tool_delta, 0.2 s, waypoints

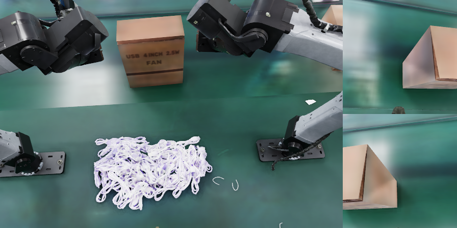R 86 529 473, -18 70 69, 98 16 9, 0. L -214 530 442, 4 70 71, 98 -16 11, 0. Camera 809, -1 90 43, 100 2 0

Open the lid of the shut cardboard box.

R503497527499498499500 L503502527500497501500
